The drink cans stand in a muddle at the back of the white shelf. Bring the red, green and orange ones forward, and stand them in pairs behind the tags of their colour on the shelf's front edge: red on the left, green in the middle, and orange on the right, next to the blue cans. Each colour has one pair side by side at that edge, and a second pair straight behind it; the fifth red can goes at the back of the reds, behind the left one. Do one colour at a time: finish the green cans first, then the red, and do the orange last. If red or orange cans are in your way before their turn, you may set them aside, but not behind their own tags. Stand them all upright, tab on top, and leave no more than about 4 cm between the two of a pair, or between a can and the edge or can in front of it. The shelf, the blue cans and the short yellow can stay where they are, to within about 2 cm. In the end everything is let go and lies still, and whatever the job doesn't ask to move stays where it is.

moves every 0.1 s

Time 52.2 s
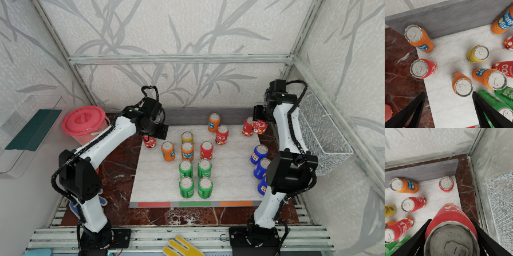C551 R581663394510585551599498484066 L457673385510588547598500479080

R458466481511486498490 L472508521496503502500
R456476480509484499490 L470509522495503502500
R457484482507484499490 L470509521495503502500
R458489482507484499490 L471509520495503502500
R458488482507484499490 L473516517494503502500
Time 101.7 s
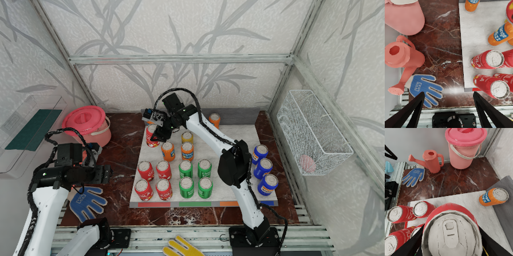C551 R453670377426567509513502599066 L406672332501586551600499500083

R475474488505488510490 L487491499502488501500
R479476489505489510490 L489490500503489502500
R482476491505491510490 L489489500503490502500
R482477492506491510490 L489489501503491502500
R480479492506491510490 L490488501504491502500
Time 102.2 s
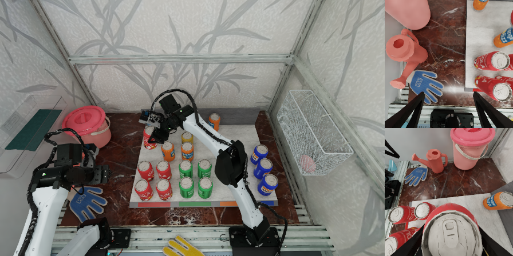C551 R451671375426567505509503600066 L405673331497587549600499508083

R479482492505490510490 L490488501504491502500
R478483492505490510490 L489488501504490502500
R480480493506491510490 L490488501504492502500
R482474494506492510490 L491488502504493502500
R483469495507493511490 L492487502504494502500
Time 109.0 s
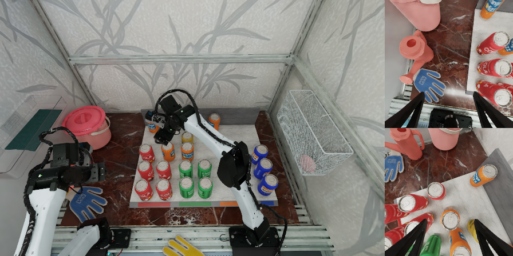C551 R462675379446581524535496594083 L402669331490585551598500518083

R514537498492505490500
R512533499494505491500
R512534500494504491500
R512533499494504491500
R512529499494504492500
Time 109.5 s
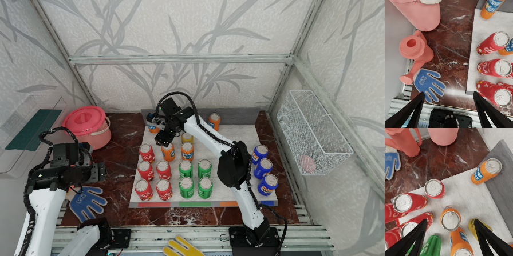C551 R462679379448582524536496593083 L402669331490585551598500518083

R512528498494504492500
R512527498494503492500
R512525498494503492500
R512524498494503492500
R512524498494503492500
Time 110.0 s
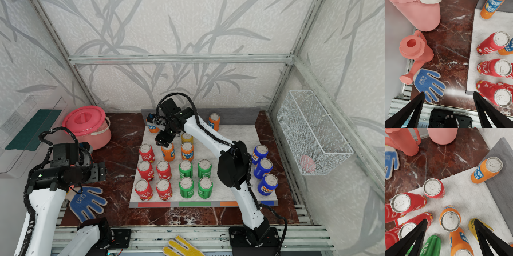C551 R463680380448582524537496593083 L402669331490585551598500518083

R511524497494503492500
R508522497494502494500
R505520497495501495500
R502518498496501496500
R501515499497500497500
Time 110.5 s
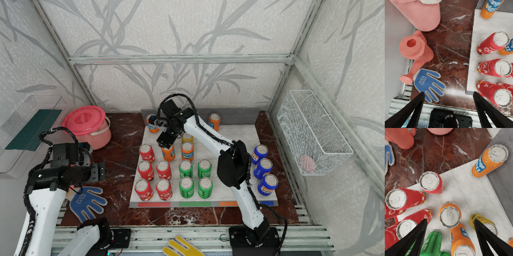C551 R466684379454586522539497592083 L402669331490585551598500518083

R500510499
R499504500
hold
R498498501
R498498501
R498498500
R498498501
R498498501
R498498501
R498498501
R498498500
R498498500
R498505501501500502500
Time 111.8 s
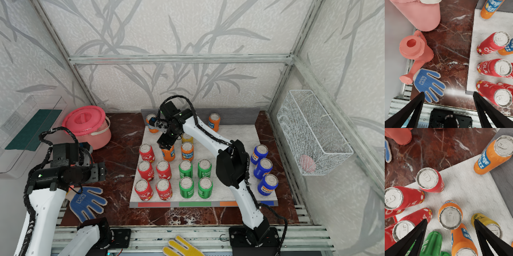C551 R466686379455587521539498592083 L402669331490585551598500518083

R498513502502500502500
R499528501
R500533501
R498529502503500503500
R496524504504500504500
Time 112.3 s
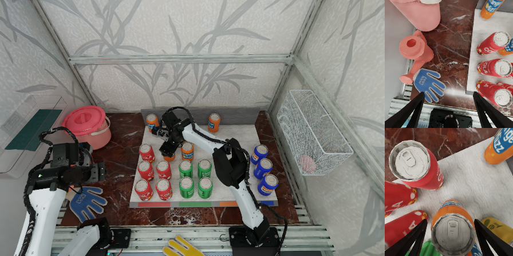C551 R467702378457588518539500592083 L402669331490585551598500518083

R495515506505500504500
R496511506504500504500
R497504504503500503466
R498502502502500502466
R499499501501500501482
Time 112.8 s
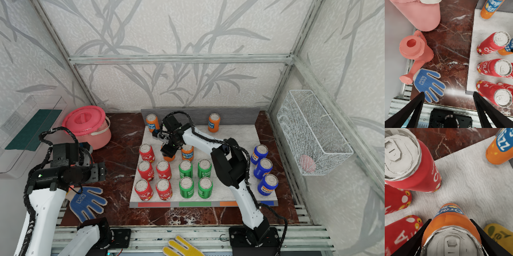C551 R466706379455587521539498592065 L402669331490585551598500518083

R500498501501500501485
R497483503502500503485
R495469504504500504485
R492454506505500506490
R492454507505499506490
R490443508507499507490
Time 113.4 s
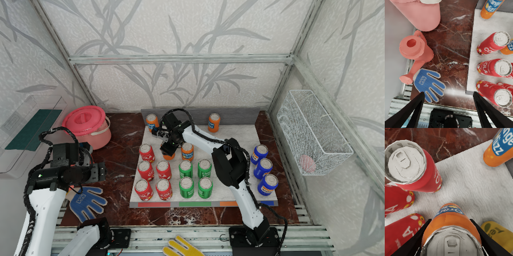C551 R466702379455587521539498592065 L402669331490585551598500518083

R492438506506499507490
R494433504506499507490
R497429502506500508490
R500429498506500508490
R503428495506500508490
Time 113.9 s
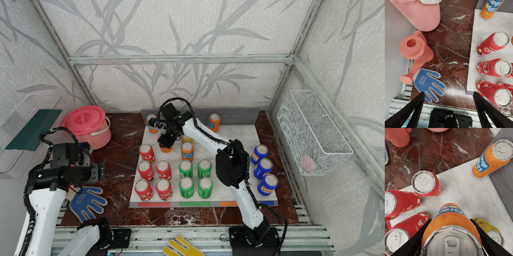C551 R464688381453585523539496592065 L402669331490585551598500518083

R503433496506500508490
R504426495507500511490 L502501505
R506420495508500513490 L504501510500501500500
R506428495508500512490 L503500509
R506419494510501514490 L502499513
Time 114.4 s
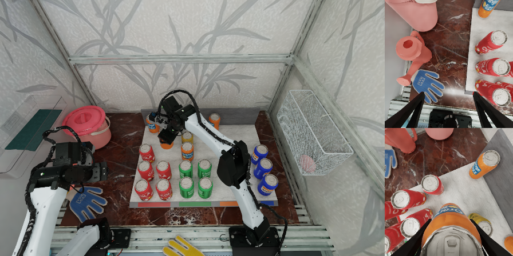C551 R466678380451584523539497592065 L403670332492586551599500515083

R503428494510501513490 L500497511
R502432494509500513490 L501497511503499501500
R510430491508503511490 L503497519503499500500
R519426486508506510490 L507498528503500500500
R518430487508506510490 L505498525
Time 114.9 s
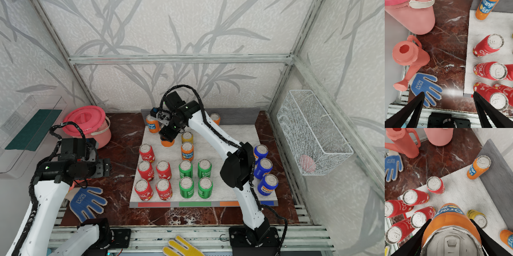C551 R468670378450583524541498591065 L405670336493586551599500514083

R518431489509506509490 L504498523503499501500
R526445487507510506490 L506497527504499501500
R535460483504515502490 L510495536505499501500
R544467480503517502490 L513496545505500500500
R547467480505518504490 L512497548506499500500
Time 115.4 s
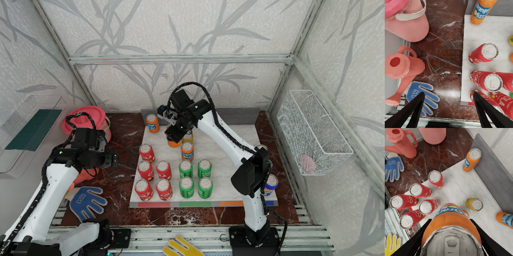C551 R480663370455585529552498585065 L410671349495586550599500510083

R547467482506519506490 L512498548505499500500
R544469486508519507490 L513494547507500500500
R540471488509518507490 L514493548507500500500
R538474489509518507490 L514495547506500501500
R539476489509518507490 L514497547505500501500
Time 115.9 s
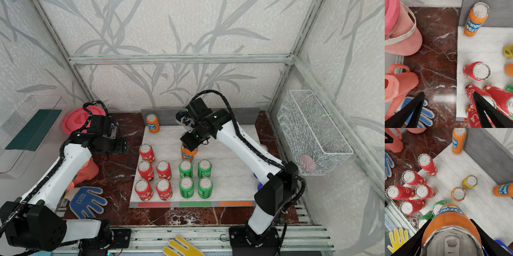C551 R498663361464587535568499573065 L416672365496585553600500507083

R540477488509518507490 L514497547505501500500
R540477488509518506490 L513498547505501500500
R540478487509518506490 L514498546505501500500
R540480487508518505490 L516498546504501500500
R541483486508518505490 L516499545504501500500
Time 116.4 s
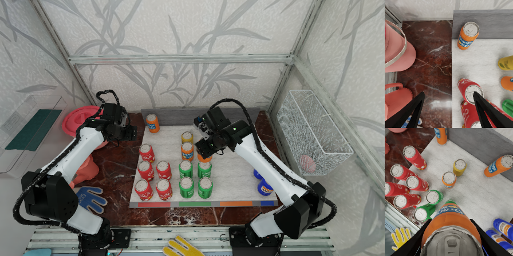C551 R513663353471586541581499559065 L423672383498583556600500503083

R542484485507518504490 L515500545504501500500
R543486483506518503490 L515501544504501500500
R544486482506518503490 L515501544503501501500
R545487482506518503490 L516501544503501501500
R545488481506517502490 L516502544503502501500
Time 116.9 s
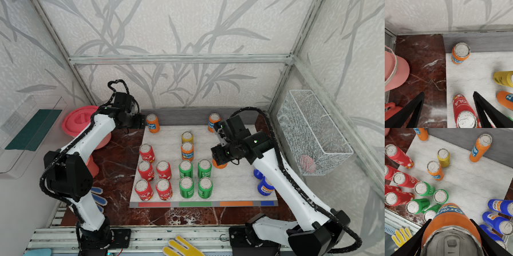C551 R530663346479586546591500541065 L429671400500581559600499500083

R544489481506517501490 L515505542
R543490481506517501490 L514506540501502501500
R543492481506517501490 L514508539
R544493480505517500490 L514509536499503501500
R542494480505516500490 L514510534499503502500
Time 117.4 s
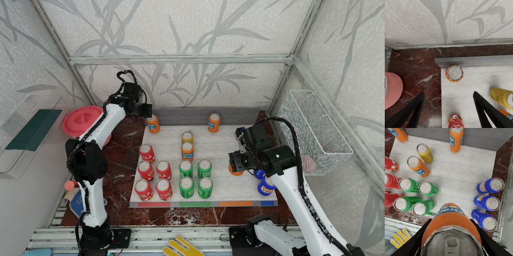C551 R546663338489586550598500521065 L435670418502577563600498499083

R530494485505511500490 L510512521498503502500
R525496487504509499490 L509517515497503502500
R521497489504507499490 L508520512496503502500
R522497490504506499490 L508520515497502501500
R519496490505505499490 L507520513497502501500
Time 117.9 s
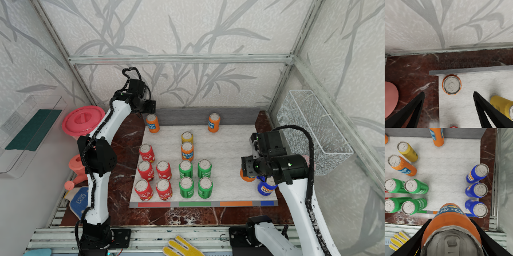C551 R557664332498587549600499506065 L438672426503577564600499497083

R512498493505502499490 L505522507497502501500
R506501496504500499490 L505521503497502501500
R504502499503500499490 L504520502498502501500
R505501500504500499490 L504521502498502501500
R505501501504501499490 L504523502498502501500
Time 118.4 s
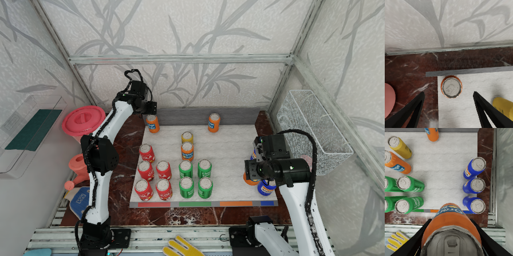C551 R560667330500588547600498504065 L439676426503578562600499497083

R505501501504501499490 L504520503
R504499502505500500490 L504518504
R504496503506500500490 L504514504
R502494504507500500490 L504511503
R500492504508499499490 L504511503
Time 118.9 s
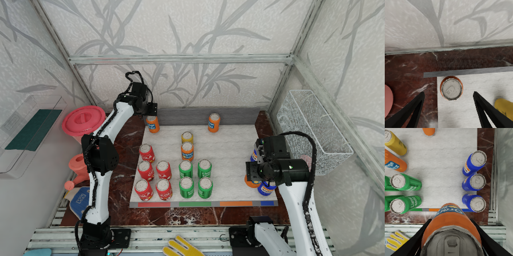C551 R561670329500590544600499502065 L439678427503578562600499497083

R500491505508499499490 L503512502
R500491505508499499490 L503512502
R501491505508499499490 L503512501
R501492505507499499490 L502510501
R501494504504499499490 L501508501
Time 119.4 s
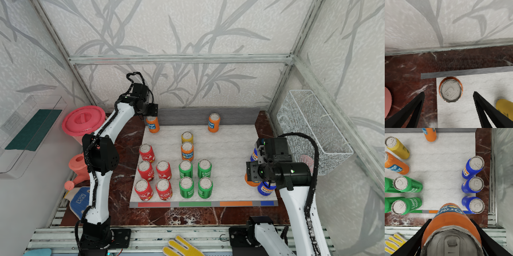C551 R561668330500587549600498502065 L439680427503578562600500496083

R500497503 L500505500
R500499502 L500503500
hold
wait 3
R500506499503500501490 L502513502497500500500
R500512498505500501490 L504527504495501500500
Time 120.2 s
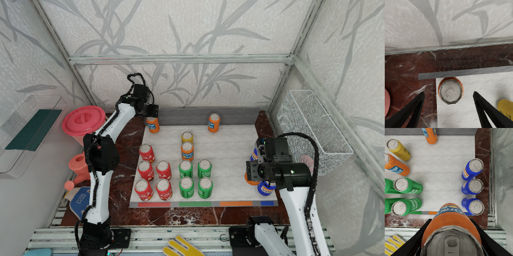C551 R561669331500586551600498503065 L440683428503579561600500495083

R500527498504500501490 L505539504495501500500
R499534498503500501490 L504542502496501500500
R499540503 L503533502
R499540505 L503526504
R499540508 L503518505503500499500
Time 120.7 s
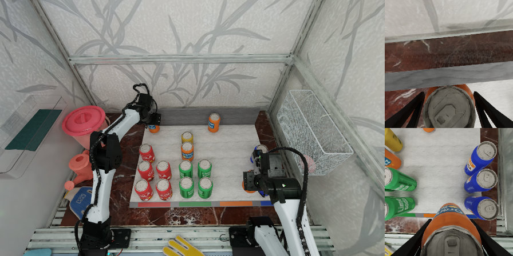C551 R561685328500586551600498503065 L440700427503583555600501494083

R499538508503500501490 L503514505503500499500
R499538509 L502507505503500499466
R499537508503500501490 L502501504503500499466
R499533508 L502494503503500499482
R499528507503500501490 L502490504503500499485
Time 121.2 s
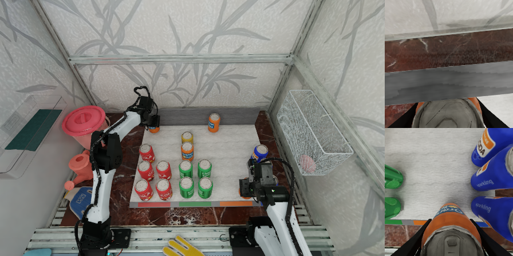C551 R561702328500587549600498503065 L440703428503583556600500494065

R499517508503500501490 L502475505507500498485
R499510507503500501490 L503460506510500498485
R500507506503500501490 L503446507513500498490
R500507504 L503442508513500497490
R500507500500500501490 L508429503514502497490
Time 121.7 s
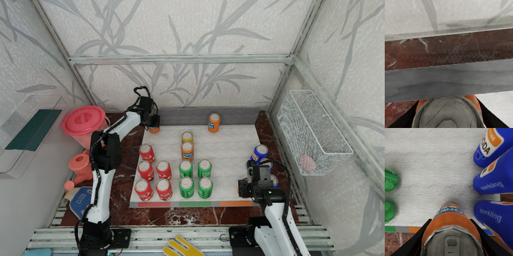C551 R561706331500585552600498504065 L441703427503583556600500494065

R500507498 L507429503514502497490
R500508495498501501490 L511416499515503497490
R500508495 L509421502515502497490
R500508495 L506429503514501497490
R500509494496501501490 L507424501515502497490
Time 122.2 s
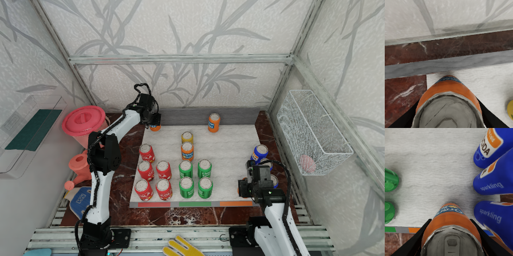C551 R561706331500585553600498504065 L444696425505582557600500491065

R500509494496501501490 L505429503514502497490
R500510494496501501490 L505426503515502497490
R500510494496501501516 L504428506515501497490
R500510492496501500516 L512423498515504496490
R500509492495501500513 L512425499515503496490
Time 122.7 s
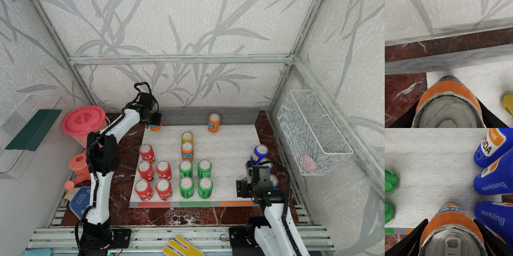C551 R561707331500585553600498504080 L445693423506583556599500488065

R500505492495501501500 L510427501515503496490
R501505492495501500500 L515425495515505496490
R501506491494501500500 L517426490514506497490
R500506491494501500500 L513430492514505497490
R500505491494501500500 L519427486514508496490
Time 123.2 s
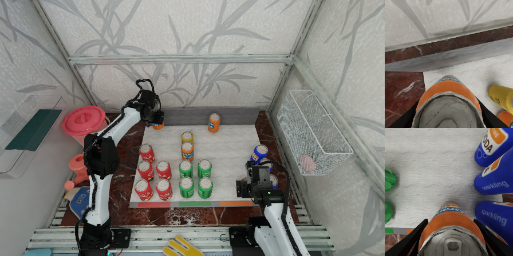C551 R561708331500585552600498504080 L451684419511581558598500482065

R500505491495501500500 L522429481513510496490
R501501491495501500500 L525430476512511497490
R501497491495501500500 L529428473511511497490
R501497492495501500500 L521435481511508496490
R500493494496501500500 L518436481511507495490
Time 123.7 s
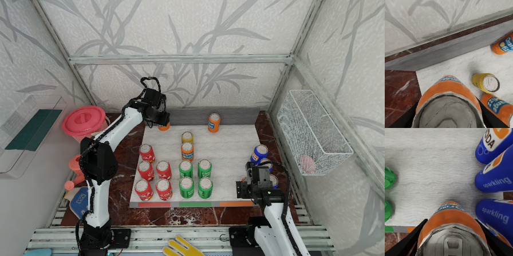C551 R561708330500586550600498504080 L461677410518581556595500469065

R500481497498501500500 L518434480511508495490
R501471498 L521430476512511495490
R500475498 L515433483512508495490
R500475496498500500500 L520430480513509495490
R500475493496500500500 L524429478512509494490
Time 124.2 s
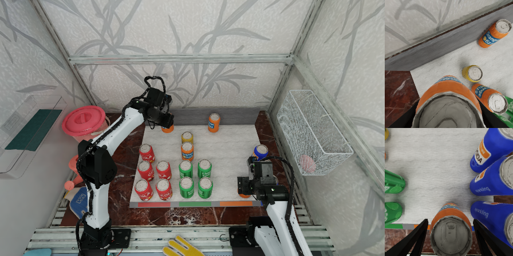C551 R561700331500585553600498503080 L467672403523582553592500460065

R500479493496500500500 L517433483512507494490
R500478494497501500500 L517431483513506493490
R501476496496501500500 L517431480513507493490
R502466501497501500500 L522430474513509493490
R501472502 L516433481513507493490
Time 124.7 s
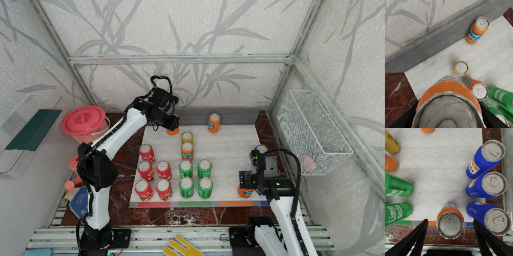C551 R561687334500584554600498503080 L475667394528583549587500450065

R501485498497500500500 L511437487513505492490
R502495501495501500500 L513442484512507492490
R503493510495501500500 L518446478512509493490
R504490520497501500500 L525451471511511493490
R505489525 L531455465510513493490
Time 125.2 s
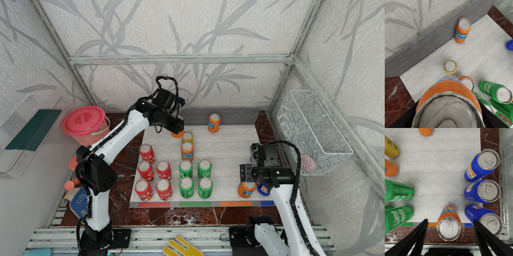C551 R562685338501586550600498502080 L483663387533582546581500441065

R505488528501501500500 L533462464508514493490
R504488530 L532465467508514493490
R504488531 L529467469508513493490
R504487532502500500500 L529466470508513493490
R504487532 L530462470508513492490
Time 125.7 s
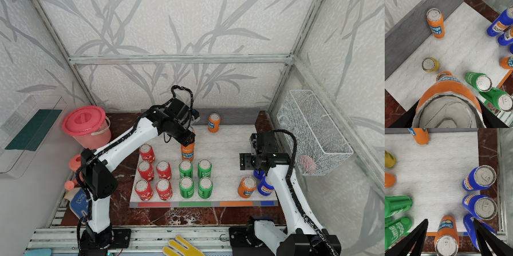C551 R564684350502587549600498499080 L496667373539585536569500427065

R504488532502500500500 L532460470509514491490
R504489531 L532459469508514490490
R504489530502500500500 L532460469508514490490
R504489531 L532459469508513490490
R505489531501501500500 L532459470508513489490
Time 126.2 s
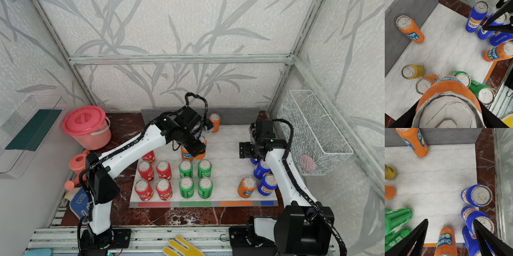C551 R565682362503586550600498498080 L508667360545585529554499416065

R505489531 L533459471507513489490
R505490530 L534459472507514489490
R505491530 L535459473507514489490
R505492529500501500500 L537462472506514489490
R505492529 L537468471505514490490
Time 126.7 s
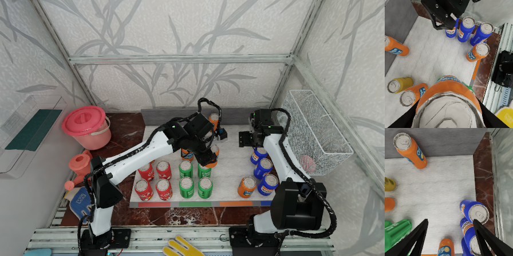C551 R567680374503586551600498497080 L519664348552582523540500408065

R506492529500502500500 L536472470504514491490
R506492529 L535473470503514492490
R506493527 L533472472503513492490
R505495518 L524471480503510492490
R505497514 L519472483503508492490
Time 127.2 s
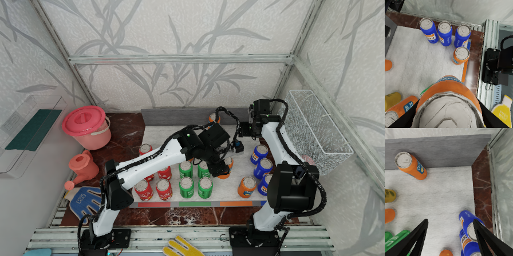C551 R568678386503585552600498497080 L532665336555582512523499403065

R505497511498502500500 L516473484502508492490
R505497512497502500500 L518473485502507492490
R505499509497502500500 L517473487502507491490
R504500504496502500500 L513473492503505491490
R504501501496502500500 L510474492502504491490
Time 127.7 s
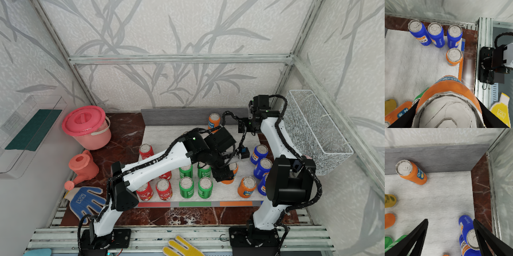C551 R568677391503585553600498497080 L535666332555583508517499401065

R504501501496502500500 L510475494502503491490
R504501501497502501500 L510478495502503491490
R504501501497502501500 L510480495502503492490
R504501501497502501500 L511483495502503492490
R504500502497502500500 L512483495502503492490
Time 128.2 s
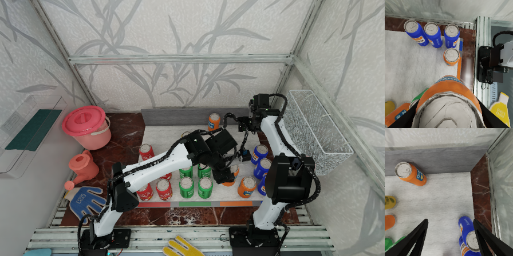C551 R569677393504585553600498496080 L536667330555583507514499401065

R503501501497502500500 L511482497502503491490
R503501499496502500500 L510480499502502491490
R503501498496502500500 L509478500502502491490
R502501498497501500500 L509475500503502490490
R502502497497501500500 L509474500503502490490
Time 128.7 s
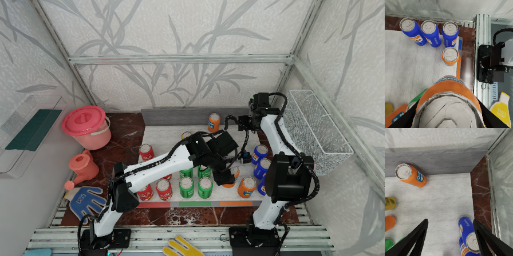C551 R569677394504585553600498496080 L537669329555584506513499401065

R502502497497501500500 L509474500502501490490
R502502497497501500500 L507473500502501491490
R502501498 L505476500502501493490
R502501498 L503478500502500494490
R502500499 L501479500502500495490
